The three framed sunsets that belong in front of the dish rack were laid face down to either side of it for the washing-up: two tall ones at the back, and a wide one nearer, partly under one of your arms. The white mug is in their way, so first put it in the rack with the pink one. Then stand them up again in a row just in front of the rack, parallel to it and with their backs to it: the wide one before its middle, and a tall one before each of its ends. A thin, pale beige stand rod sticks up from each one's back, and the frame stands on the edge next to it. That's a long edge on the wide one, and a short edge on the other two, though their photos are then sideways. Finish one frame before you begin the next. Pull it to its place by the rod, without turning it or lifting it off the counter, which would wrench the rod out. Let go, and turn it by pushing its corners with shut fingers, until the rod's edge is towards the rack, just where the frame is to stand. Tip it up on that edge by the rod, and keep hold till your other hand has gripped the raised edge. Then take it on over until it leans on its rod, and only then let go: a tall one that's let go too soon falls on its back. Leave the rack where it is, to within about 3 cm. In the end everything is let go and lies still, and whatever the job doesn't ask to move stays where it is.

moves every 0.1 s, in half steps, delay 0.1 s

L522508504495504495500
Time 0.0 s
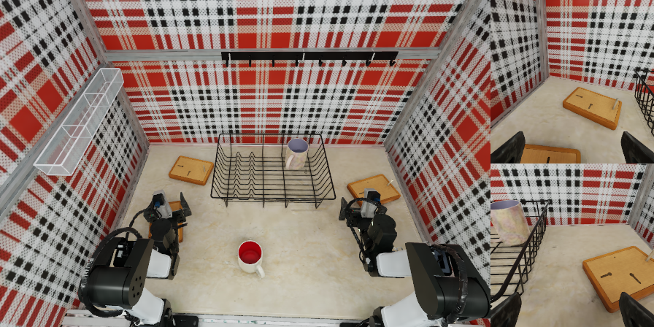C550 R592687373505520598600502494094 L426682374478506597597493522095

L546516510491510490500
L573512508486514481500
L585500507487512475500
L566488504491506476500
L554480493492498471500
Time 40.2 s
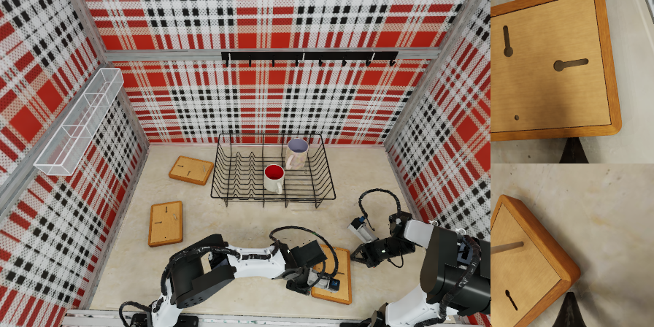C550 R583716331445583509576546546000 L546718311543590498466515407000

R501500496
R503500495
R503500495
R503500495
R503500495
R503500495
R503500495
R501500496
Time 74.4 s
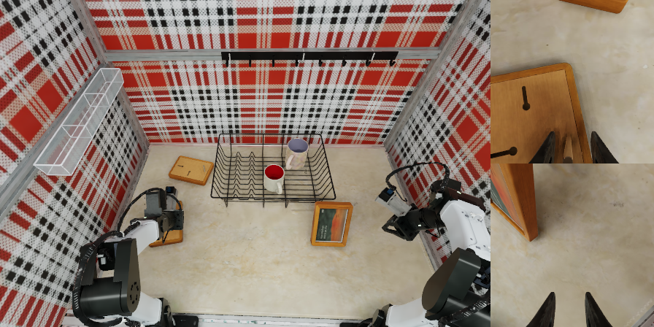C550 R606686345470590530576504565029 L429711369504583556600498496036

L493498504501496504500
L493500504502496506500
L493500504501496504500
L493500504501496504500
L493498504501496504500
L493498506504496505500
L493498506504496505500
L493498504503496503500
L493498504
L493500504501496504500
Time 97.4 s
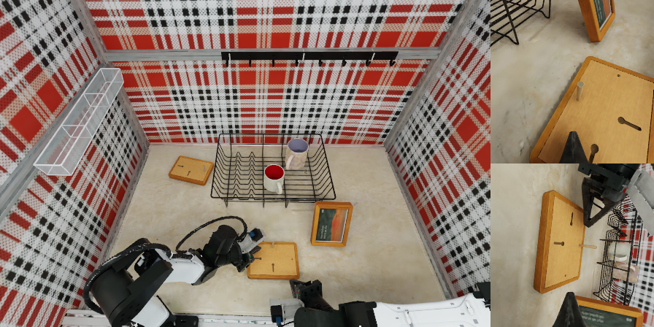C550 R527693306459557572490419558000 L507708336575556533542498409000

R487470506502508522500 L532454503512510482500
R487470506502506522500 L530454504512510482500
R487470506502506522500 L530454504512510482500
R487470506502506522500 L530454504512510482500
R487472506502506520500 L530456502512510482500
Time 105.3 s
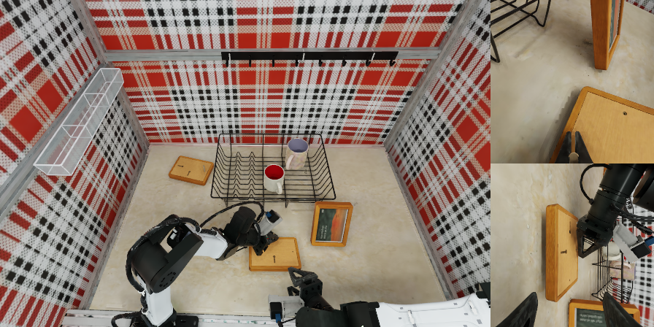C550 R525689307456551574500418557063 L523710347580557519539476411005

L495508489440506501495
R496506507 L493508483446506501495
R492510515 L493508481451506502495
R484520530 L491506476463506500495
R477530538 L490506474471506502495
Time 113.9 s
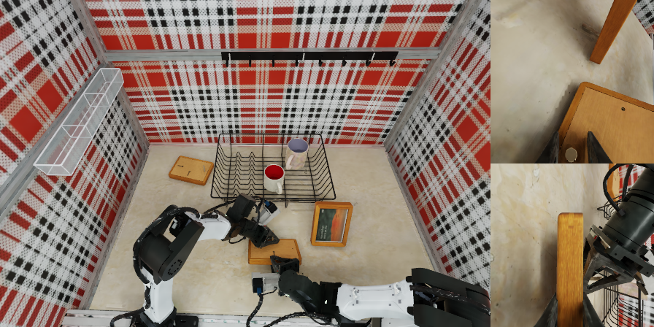C550 R514701324455551573501418557021 L522711345579561494537445425029

R504504499 L455462511506498500500
R504504499 L441446513508500498500
R504504499 L459450516511500495500
R506504498492500494490 L475434522520504490500
R510502499483500492490 L488424522524508489500
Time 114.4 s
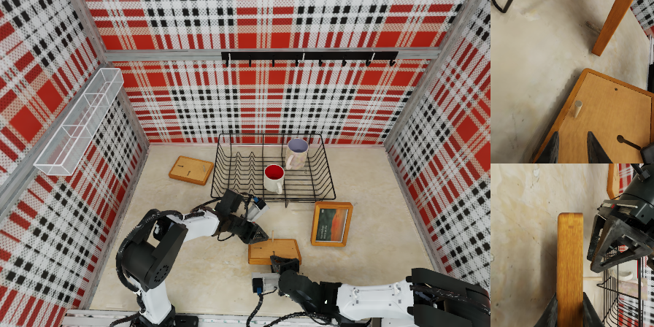C550 R514701324455551573501418557021 L512706346578562495540443428029

R512502497476500490490 L489410528528508488500
R513498501469500492490 L500390537535508484500
R513496502462500492490 L515380544540508480500
R516496504459500493490 L523374543542508480500
R514500498467498493490 L521402538534506482500
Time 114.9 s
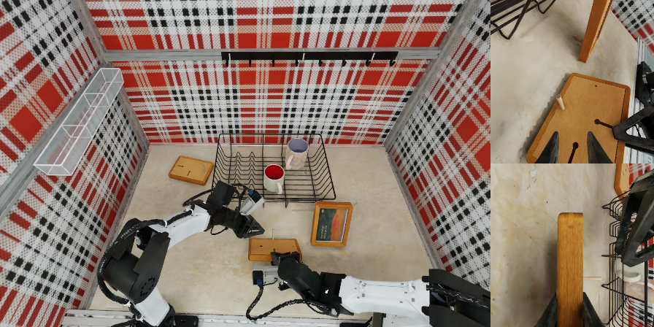C550 R514699326455560566501426567021 L509693347581559496535447423029

R513506496466498491490 L519402536535506484500
R513510496464498490490 L518396534537506483500
R515512500457498489490 L521378536542506480500
R514516492464498490490 L520390534538504481500
R512510492462498492490 L518388528540504480500
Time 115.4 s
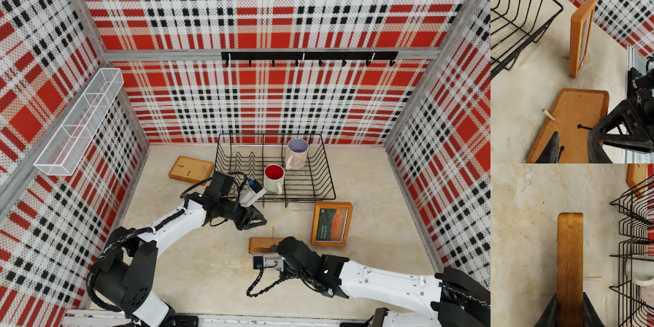C550 R514696330455570555501438579021 L511679349584554499529454416029

R515504494460498493490 L517388524539506483500
R515496500455498494490 L517374524543506482500
R514500492463498494490 L517386524539504483500
R512500490463496494490 L514384519540504480500
R510500493461494495490 L513384515541504482500
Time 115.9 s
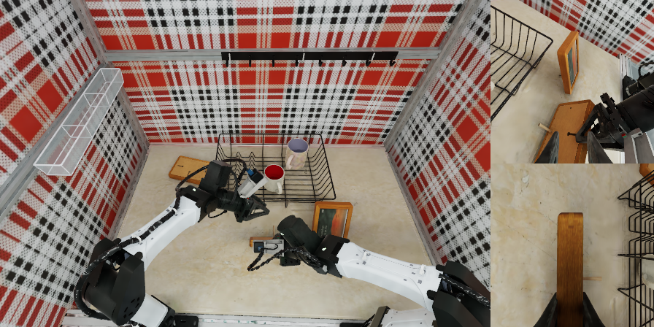C550 R515693334455578543502453588021 L512665350588548503524463410029

R508496498455494494490 L513372515543504482500
R508500491463494496490 L511384516541504482500
R509500487465494495490 L504382515541502482500
R509496489462494496490 L499382517541500484500
R509492493455494496490 L494370523543498484500
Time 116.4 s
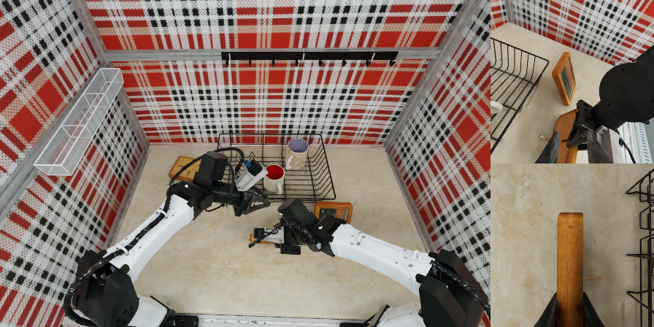C550 R516692338455585528503470595021 L513651349590543506520472406029

R507496488464494498490 L496384522541498484500
R508494485462494498490 L484396538540490488500
R509492487460494499490 L470410554536484494500
R506490492454494499490 L462412571537478498500
R507488494454494501490 L457434583532474501500
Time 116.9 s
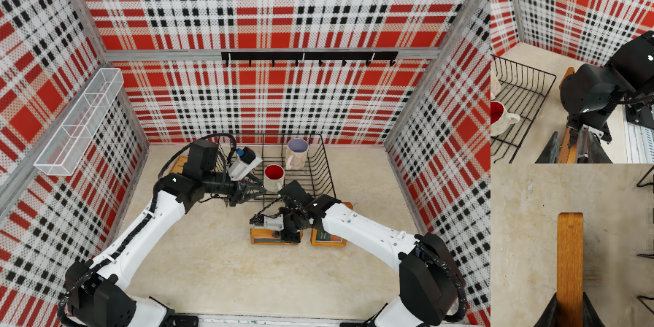C550 R516691342455588512503489599021 L509638353591538514522482404029

R505486490454494501490 L457468591525472507500
R507484488452494501490 L456498600518470512500
R505484480461494503490 L468500586515476510500
R503486482463496502490 L468502584515476510500
R502486487463496502490 L463502583515476510500
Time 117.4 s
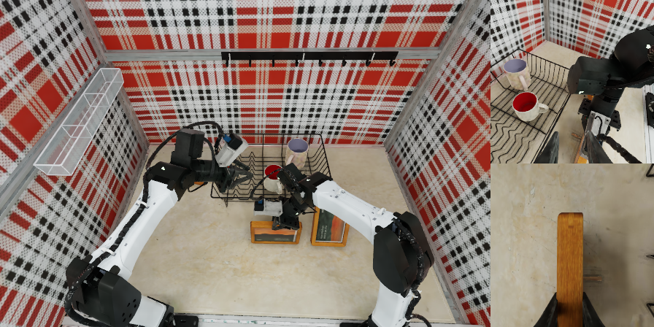C550 R516691348455589494503508600021 L500638364586543526536485408029

R498486499459498503490 L456508594515474510500
R499486490466498504490 L467502582517478510500
R500492492470498504490 L465506581515478510500
R498496494472498504490 L461506582515478510500
R497500503470498502490 L449512591514476513500
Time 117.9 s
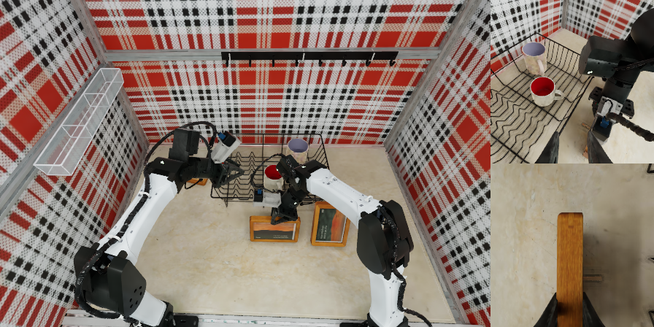C550 R515691353453587483504521598021 L493645373580550533546483413029

R499500496473498501490 L460504580515480510500
R502502493477498500490 L460508578514480513500
R502506491481498499490 L456510577514480513500
R501508498481498499490 L446518588515478515500
R501508496483500499490 L456510577516480512500
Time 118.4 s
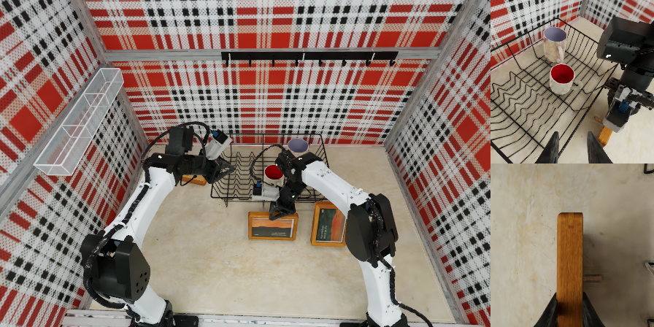C550 R514692357452584476504529596021 L484653382573557538556481419029

R503508489487498498490 L455514575515482515500
R504508486489498499490 L451514576515482515500
R502508487491498498490 L439524584513480517500
R502508487491498498490 L451516574515482515500
R502508487491498498490 L450518573515484515500
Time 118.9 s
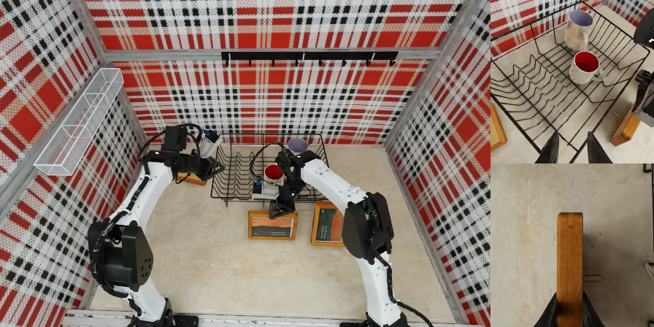C550 R514692358452584474504531595021 L475662389565564541565481427029

R504508484489498499490 L449518575515484516500
R504508484489498499490 L436526583515482516500
R502508487491498498490 L447520576515484516500
R502508487491498498490 L448522573515486516500
R502508487491498498490 L447522577518488518500
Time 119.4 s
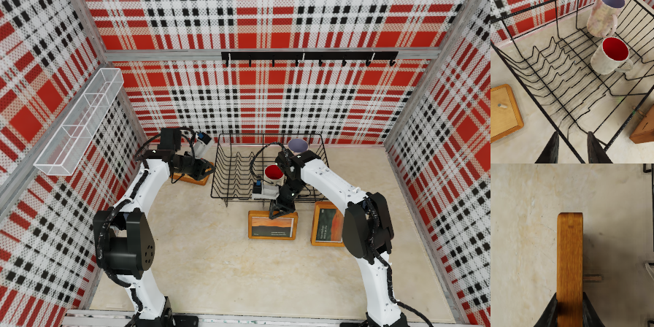C550 R514692358452584474504531595021 L466671395558570542572481433029

R502508487491498498490 L438530582518486518500
R502508487491498498490 L446522574518488518500
R502508487491498498490 L449526577520490517500
R503506489491498498490 L451524585522492519500
R502506487492498500490 L443534593523492521500
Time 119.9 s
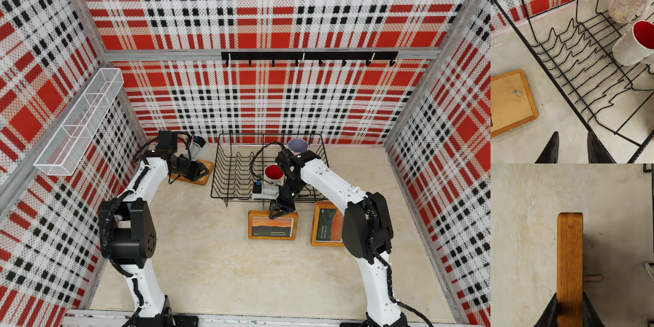C550 R514692358452584474504532595021 L458681400552575541576482437029

R502508487493498498490 L449522585524492518500
R502506487494498500490 L453526582524492520500
R502506487494498500490 L459522582526494520500
R502506487494498500490 L460524586526494518500
R502506487494498500490 L460524584524494518500
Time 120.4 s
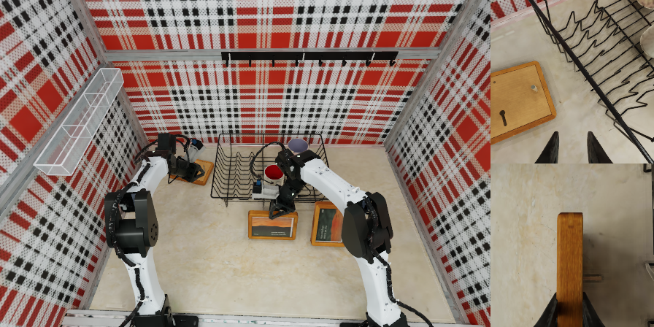C550 R514692358452584474504532595021 L452691406546578541578486439029

R502506487494498500490 L462514577523494516500
R503506489493498498490 L469504573525494516500
R502506487493498498490 L477498571527496513500
R503506489493500498490 L480498568526496511500
R503506489493500498490 L482498568524496512500
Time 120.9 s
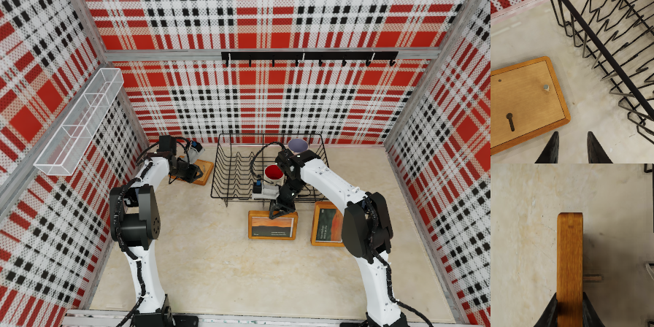C550 R514692358452583474503532595021 L449698410543580541579488440029

R503506489493500498490 L481498566524496512500
R503506489493500498490 L483498565524496512500
R503506489493500498490 L483498565524496512500
R503506489493500498490 L484492561524496512500
R503506489493500498490 L485486558524496510500
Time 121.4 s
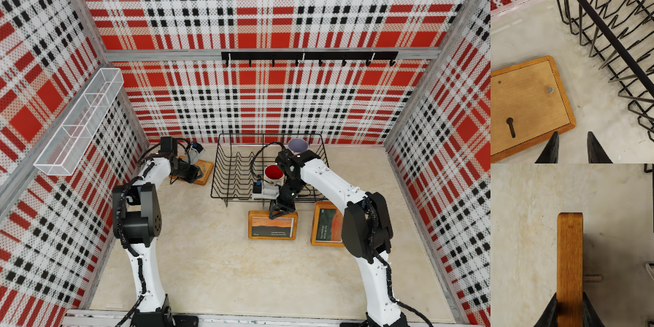C550 R514692358452583473503532595021 L448701412542580542579489440029

R504506491493500498490 L487482556524496510500
R504506491493500498490 L487482556524496510500
R504506491493500498490 L487482556524496510500
R504506491493500498490 L487482556524496510500
R504506491493500498490 L486482554524496510500
R504506491493500498490 L486482554524496510500
R504506491493500498490 L489484549521498509500
R504506491493500498490 L491486542519498507500
